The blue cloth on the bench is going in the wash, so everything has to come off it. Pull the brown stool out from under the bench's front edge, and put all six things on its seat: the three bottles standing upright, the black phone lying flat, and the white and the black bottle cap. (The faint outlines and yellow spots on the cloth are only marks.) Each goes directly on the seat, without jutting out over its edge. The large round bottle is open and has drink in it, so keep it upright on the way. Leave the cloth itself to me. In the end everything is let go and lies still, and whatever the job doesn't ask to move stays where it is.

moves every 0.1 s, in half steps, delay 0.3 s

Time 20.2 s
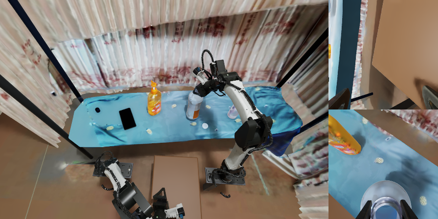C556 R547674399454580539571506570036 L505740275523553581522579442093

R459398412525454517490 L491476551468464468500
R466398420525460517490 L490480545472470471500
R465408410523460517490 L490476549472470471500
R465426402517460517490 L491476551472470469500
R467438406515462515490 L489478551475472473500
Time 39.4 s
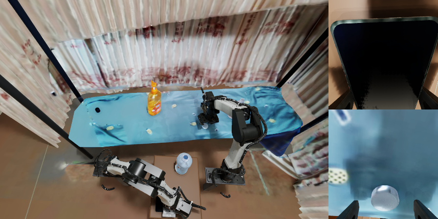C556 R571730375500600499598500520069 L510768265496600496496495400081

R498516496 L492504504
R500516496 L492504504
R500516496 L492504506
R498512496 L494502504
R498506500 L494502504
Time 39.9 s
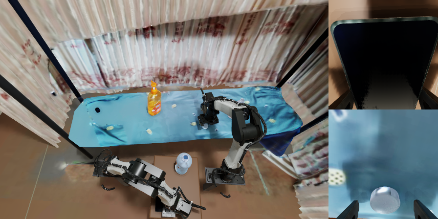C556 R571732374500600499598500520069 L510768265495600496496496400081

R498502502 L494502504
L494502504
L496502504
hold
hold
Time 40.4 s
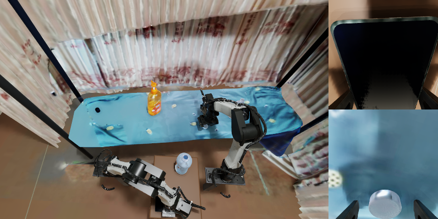C556 R571733374500600500598500522069 L509768265495600496496496400081

hold
R500500498498502500460 L498500502500500500514
R500500498498502500460 L498500502500500500514
R500500498498502500460 L500500500500500500513
R500500498498502500463
R500500498498502500463
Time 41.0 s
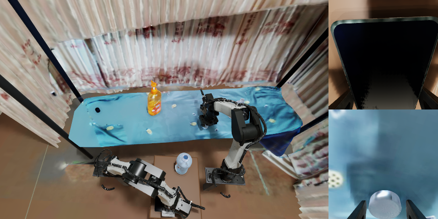C556 R571733374500600500598500522044 L509768265495600496496496400087

R500500498498502500463
R503482482492500498490 L487470513502498506500
R504462468486496497490 L471442524505498510500
R502434452488490497490 L458408546505494510500
R495410448494482498490 L455378562502490506500
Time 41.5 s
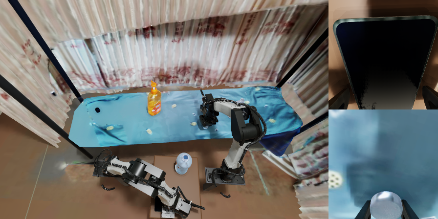C556 R571733374500600499598500522037 L509769265494600496496496400093

R489402446500476502490 L460384572502486502463
R481406445504472502490 L460406574502486502463
R481422439504470502490 L450428573502488504480
R487448451502476500490 L457454550502492506500
R491460442500476500490 L459456550502492506500
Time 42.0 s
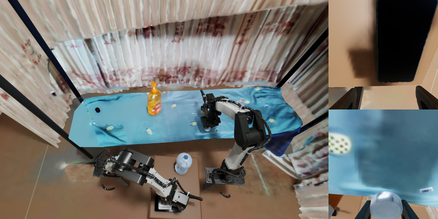C556 R571725366501600494596500528037 L503753273493600496501496400066

R491468432498476500490 L459454554502492504500
R488464421498472500490 L447446569502490504500
R491466438500478500490 L459452556502492502500
R491470438500478500490 L459456554502492502500
R491476432500478500490 L451460557502492504500
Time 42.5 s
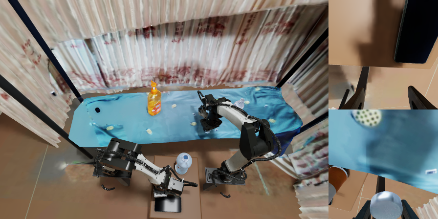C556 R567716356501600496590501543037 L494744285492600496509497400056

R488476421498474500490 L438456571502490506500
R491476436500478500490 L451462555502492506500
R491480438500480500490 L451462553502492506500
R489484434500478500490 L443464555502492506500
R484484423500476500490 L431460570502488506500
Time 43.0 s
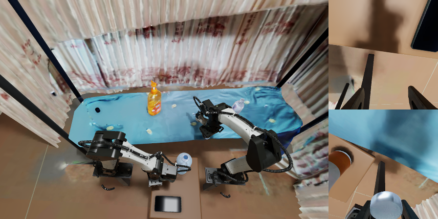C556 R564712345501600497584501555037 L488737296493600495517496402056

R491484440502484500490 L447466551502492506500
R491488440502486500490 L446468549502494506500
R487492437500486500490 L439470553502492508500
R480494427502482502490 L429466564500488506500
R478494425502482502490 L427462568502486504500
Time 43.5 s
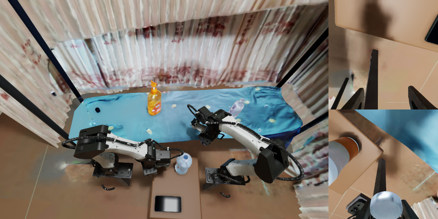C556 R560710336501600498575500566037 L481732306493600494524496403056

R478496427502484502490 L427464566500488504500
R478498431502486502490 L429468562500488504500
R477500433502486504490 L429470562500488504500
R475502435502486506490 L431470560502488504500
R473504441502488506490 L435472555502488502500
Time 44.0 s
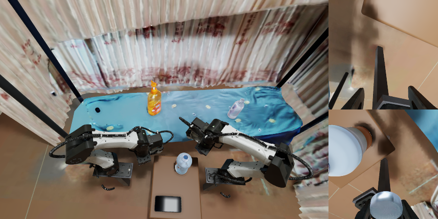C556 R554710323501600499562500578037 L472727319495600493538496407056

R467506442502488508490 L439470559502486500500
R461508442505486510490 L441468563504486500500
R455510442503484512490 L445464567506484498500
R453516442503482512490 L447464569506484498500
R453520442501482512490 L443466567506482500500
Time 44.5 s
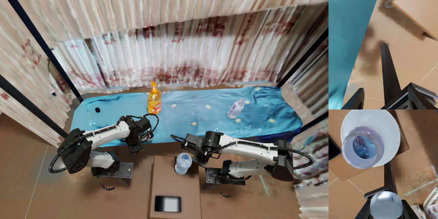C556 R548712310501600500549500587037 L460724332496600492552495415056

R455524438501480512490 L439470565504482502500
R464516458501488512490 L456476544502490502500
R466518460499486512490 L454478544502488502500
R466522456499482512490 L450476549502484502500
R465530446499476512490 L437474561502474502500
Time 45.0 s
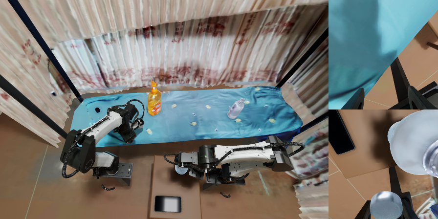C556 R541716296499600500530501595037 L448720347499600495568497426056

R470522457499482512490 L454476546502482502500
R470526461497482514490 L454478544502484500500
R470532459497480514490 L448478547502482500500
R473542451497472514490 L435476557502474500500
R476530463497480512490 L452478543502480500500
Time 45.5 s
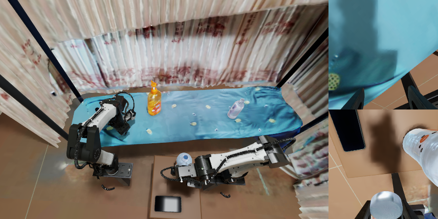C556 R538720289497600499517501598037 L440718355499600495577498436056

R484534471497480512490 L454480540502482500500
R497544474498476508490 L448480543500480500500
R511560471500470504490 L435478555500474500500
R505542478498478506490 L452482539500480500500
R499542480496480508490 L452482537500480500500
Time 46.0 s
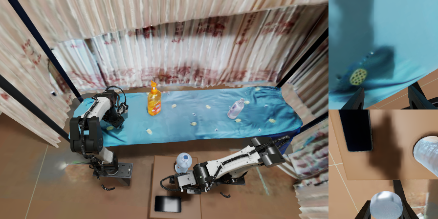C556 R537729283495600499504502600037 L428717366500600496586498449056

R497548480497480510490 L448482537500478500500
R505564480498476508490 L433480552500472500500
R501548484498480508490 L448484537500478500500
R491546482497482512490 L450484535498478500500
R483550481495484514490 L448484535498476500500
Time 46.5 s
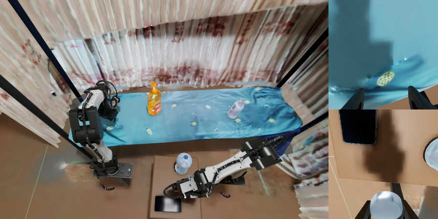C556 R542739281499600499493500600037 L418716375500600497592499460056

R491566480495482512490 L432482548498470500500
R489548485495486510490 L448486531498474500500
R481540483495488514490 L449486525496474498500
R473536479493488516490 L455486522496476498500
R481540483495490512490 L449486529498474498500
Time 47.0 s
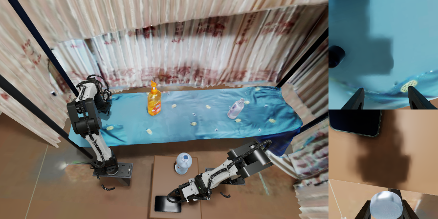C556 R547751280501600500484500599037 L407715385500600498596499473056

R487536487497490510490 L455488522498476498500
R487524489496492508490 L465490514496480498500
R490516491496494508490 L473490511496484498500
R494512492496494506490 L476490509498486498500
R498510494498494504490 L478490505498486498500
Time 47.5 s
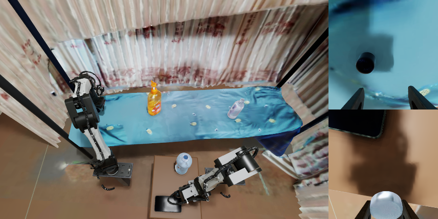C556 R547760279500600500480500598037 L397714392500600498599499485056

R500510496 L480490505498488500500
R500510496498496502490 L482490505498488500500
R502510496 L482490507498488500500
R502508496500496500490 L480492505498488498500
R500504496 L482492501498488498500
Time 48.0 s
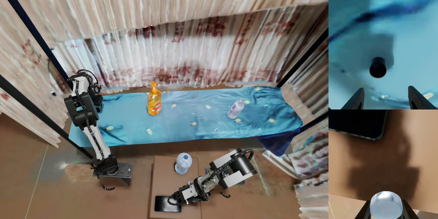C556 R547762279500600500480500598037 L394714395500600499599500489056

R498502496 L486492497498490498500
R494500494498496504490 L492492494498492498500
R494500494498496504490 L494490494498492498500
R494500494498496504490 L494490496498494500500
R494500494498496504490 L494492496498494500500
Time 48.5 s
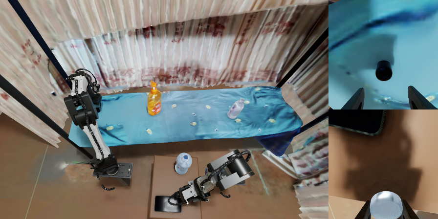C556 R548763279502600501480500598037 L392714397500600499600500491056

R496500494498496504490 L494494496500494500500
R498500496 L496498494
L498500496
hold
hold
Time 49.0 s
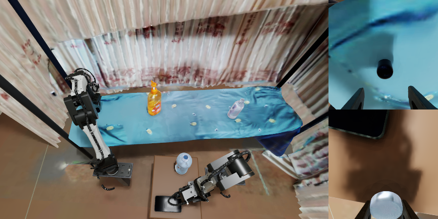C556 R547763279500600500478500598037 L391713396500600498600500494056

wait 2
L499512510504500502500
L495526520506500504500
R492506496498500504490 L495538520506500504500
R486514493496500506490 L497550520506502502500
R490518495 L499554516
R496518498500500500490 L499550516506502502500
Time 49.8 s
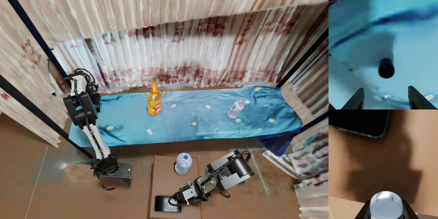C556 R547764279500600500478500598037 L391714397500600499600500495056

R500514500 L499542516506502502500
R500510500 L501534512
R500506500 L503530510504502502500
R502506500 L504530504502502500500
R506506502502500496490 L504528504
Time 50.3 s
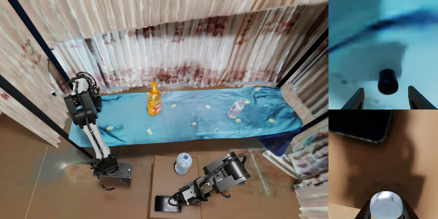C556 R547766278498600499478500597037 L391721397500600499600500495056

R508506504 L504528502500502500500
R506506504 L504526504
R504504502 L502520506
R504504502 L502516506
R502504502 L502516506
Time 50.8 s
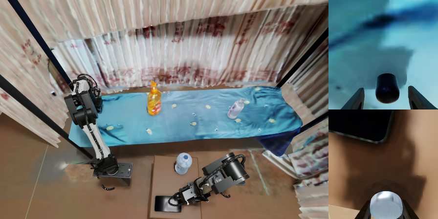C556 R547767278498600499477500597037 L391724396501600497600499495056

R502504502 L502514506
L502514506
L502512506
L502508506
L502504506
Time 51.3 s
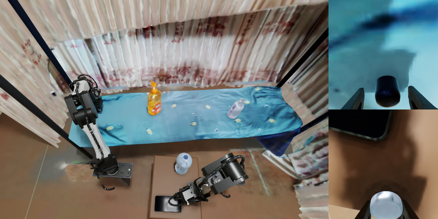C556 R547767279499600500477500597037 L391725396501600497600499495056

hold
hold
hold
hold
hold
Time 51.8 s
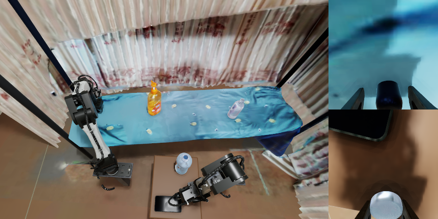C556 R547767278499600500477500597037 L391727396500600498600500495056

hold
R502500502500500498529 L500498500500500500460
R504500502500500498529 L500498500500500500460
R504500502500500498526 L500498500500500500463
R504500502 L500500500500500500473
L500500500500500500473
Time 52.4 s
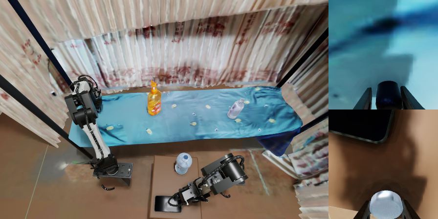C556 R547767278499600499477500597065 L391727396500600498600500495028

L500500500500500500473
hold
R521478513506504492500
R539458524513508483500
R550444529515510479500
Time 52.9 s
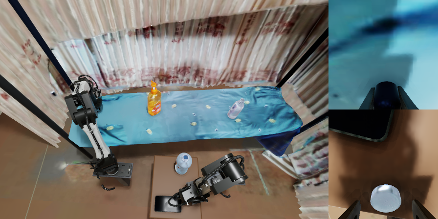C556 R547767279500600500477500597066 L391727396500600498600500495028

R517430519512518493500 L506486492496504498490
R489424513510524505500 L509474486494506496490
R466418506509528516500 L513460479492508496490
R468438506507524516500 L513460481494508496490
R479436515513534511500 L531444472498522498490
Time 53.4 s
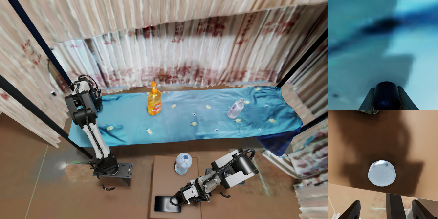C556 R552760281507600503480498598066 L391726396500600498600499495028

R485432525518544509500 L548426463504536500490
R479426529521552511492 L565422449508546502490
R477428529521554513492 L577424438510550503490
R489446529518546509495 L563444447508542502490
R496450532518544507500 L559464449506540502490
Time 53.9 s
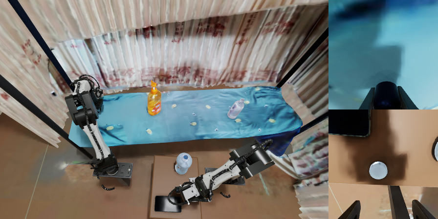C556 R546747281500600507497493600064 L395722393501600495599498486028

R494450532518544509500 L559478447504538502490
R488450531519542511500 L559482447504536502490
R490448535519544513500 L560478451508538502490
R496448540519544513500 L558478453510538501490
R498446542519544513500 L556484451508536502490
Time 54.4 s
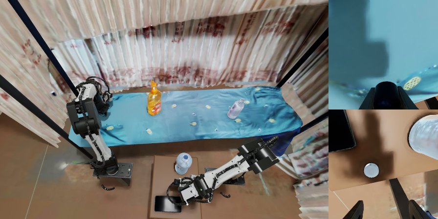C556 R543738284500599516520484597058 L409716381501600495592497461028

R502446546521544513500 L559486449508536502490
R507444550521544511500 L559488449508536500490
R511446554521542511500 L559490447508534500490
R517444557523542511500 L559492447508534500490
R523442561525542511500 L563494445508532500490
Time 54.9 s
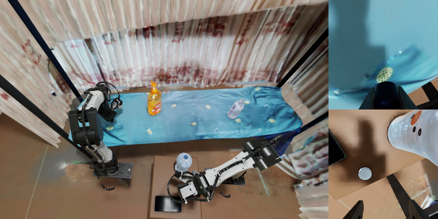C556 R543731289501597524542478588058 L422716370500600495581497442028

R527442563525540511500 L563496445508532500490
R527442565523540511500 L563498445508530500490
R527442563523538511500 L561500445508528498490
R525444563521536511500 L563504443506526498490
R518456547518526509500 L540500462506514498490
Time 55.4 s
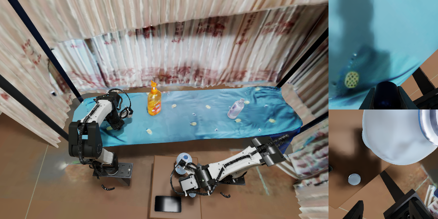C556 R547722299506594533563471572058 L437716357499600496564497423028

R521458549518524509500 L542502464506514498490
R523456553518524509500 L548504457508518498490
R525448563519528513500 L561510445506526498490
R519454551517522511500 L546504460508518496490
R521454553517522511500 L542506464508514496490
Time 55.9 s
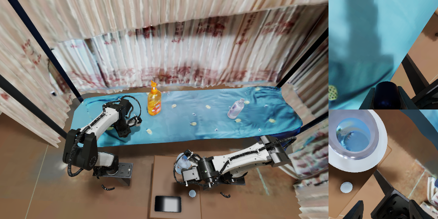C556 R551716307510592538575468558058 L447718347498600496548498413028

R525454559517524511500 L548512459508518494490
R527452567517528513500 L556516451508524494490
R532446572519530515500 L559518449506528494490
R536446578521530513500 L560520451508528492490
R536450572521526511500 L554518457508524492490
